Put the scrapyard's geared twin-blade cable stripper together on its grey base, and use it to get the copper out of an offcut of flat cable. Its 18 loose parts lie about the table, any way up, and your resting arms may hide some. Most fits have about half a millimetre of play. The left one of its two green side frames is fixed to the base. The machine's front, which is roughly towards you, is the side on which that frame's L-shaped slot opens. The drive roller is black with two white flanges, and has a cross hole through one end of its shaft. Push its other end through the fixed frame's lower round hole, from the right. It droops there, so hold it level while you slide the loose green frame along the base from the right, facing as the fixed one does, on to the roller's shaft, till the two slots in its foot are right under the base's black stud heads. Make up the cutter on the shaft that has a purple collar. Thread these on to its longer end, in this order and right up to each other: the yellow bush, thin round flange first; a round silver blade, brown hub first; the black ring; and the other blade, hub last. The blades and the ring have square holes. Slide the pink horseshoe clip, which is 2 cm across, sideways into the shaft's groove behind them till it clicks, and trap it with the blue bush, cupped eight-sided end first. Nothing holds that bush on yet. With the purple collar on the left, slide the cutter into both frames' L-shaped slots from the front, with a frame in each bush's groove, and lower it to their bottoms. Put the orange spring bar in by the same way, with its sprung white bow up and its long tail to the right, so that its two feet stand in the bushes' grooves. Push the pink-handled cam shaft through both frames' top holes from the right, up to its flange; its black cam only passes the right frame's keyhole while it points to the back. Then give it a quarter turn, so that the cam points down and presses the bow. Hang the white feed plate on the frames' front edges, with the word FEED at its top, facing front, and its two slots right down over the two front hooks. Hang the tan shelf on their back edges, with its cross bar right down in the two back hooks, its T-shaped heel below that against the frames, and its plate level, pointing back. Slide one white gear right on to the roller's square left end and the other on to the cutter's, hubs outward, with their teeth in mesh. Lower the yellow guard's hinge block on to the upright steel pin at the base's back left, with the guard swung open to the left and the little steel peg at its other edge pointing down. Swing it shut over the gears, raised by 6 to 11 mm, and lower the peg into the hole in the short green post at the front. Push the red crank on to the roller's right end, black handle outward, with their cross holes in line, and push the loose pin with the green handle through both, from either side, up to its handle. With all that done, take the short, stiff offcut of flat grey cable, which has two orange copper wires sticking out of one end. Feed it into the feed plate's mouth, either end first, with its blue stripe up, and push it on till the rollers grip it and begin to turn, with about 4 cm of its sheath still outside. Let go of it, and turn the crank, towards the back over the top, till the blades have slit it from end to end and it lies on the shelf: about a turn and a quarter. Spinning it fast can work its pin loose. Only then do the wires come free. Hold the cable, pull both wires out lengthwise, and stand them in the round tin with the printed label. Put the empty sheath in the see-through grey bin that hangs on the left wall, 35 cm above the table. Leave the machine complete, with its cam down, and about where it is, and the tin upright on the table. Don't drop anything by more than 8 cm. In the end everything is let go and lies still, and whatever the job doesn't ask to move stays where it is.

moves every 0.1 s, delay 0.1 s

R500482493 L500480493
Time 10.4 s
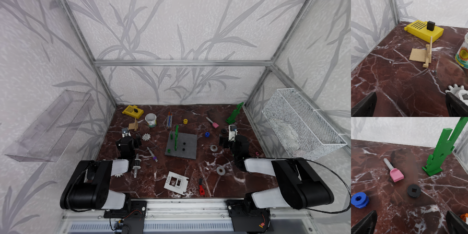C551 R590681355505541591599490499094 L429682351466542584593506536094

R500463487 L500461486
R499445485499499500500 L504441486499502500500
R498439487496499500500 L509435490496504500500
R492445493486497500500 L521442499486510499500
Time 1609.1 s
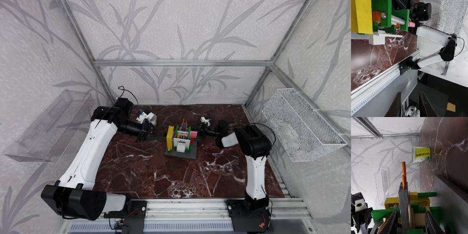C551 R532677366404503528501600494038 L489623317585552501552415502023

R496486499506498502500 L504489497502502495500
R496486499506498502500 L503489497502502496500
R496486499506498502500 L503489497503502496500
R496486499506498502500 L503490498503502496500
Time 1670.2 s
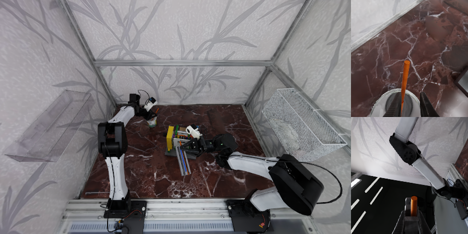C551 R510631306403484482482598506016 L468676395560568542565490425025

L501462517515500499500
L501462517515501499500
L501461518515501499500
L501461518515501499500
L501461518515501499500
L500500500500500500500
hold
L500497502
L500484509507500500500
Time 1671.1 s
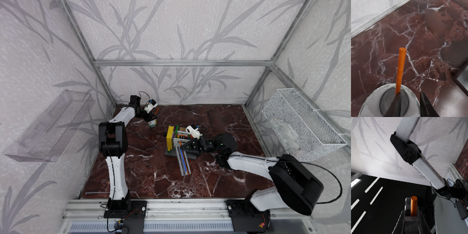C551 R510631306403484482482598506016 L468684391559572535565482426025

L498458516514500499500
L495442519518501499500
L493428520522501499500
L496429520521501499500
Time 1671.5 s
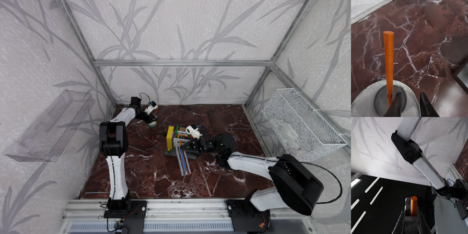C551 R510631306403484482482598506016 L468683391559572536565483426025

L493418520524501499500
L493424519522501499500
L491418518524502499500
L493426516522502499500
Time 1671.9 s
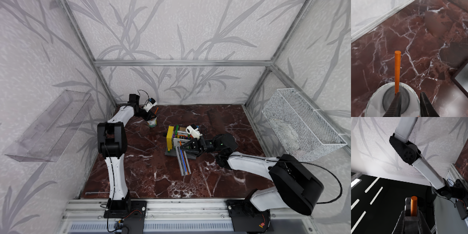C551 R510631306403484482482598506016 L467675393559570541566488425025

L493419515523502498500
L495426513521502498500
L496418512522502497500
L497425510521502498500
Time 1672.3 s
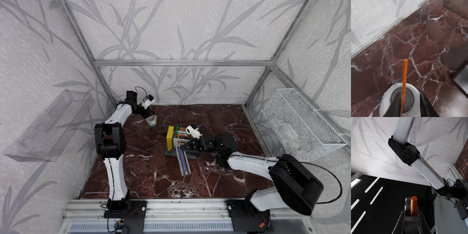C551 R510631306403484482482598506016 L465669394559567544566491425025

L497417509522502497500
L498424508520502497500
L507423498515501494500
L517424488510500491500
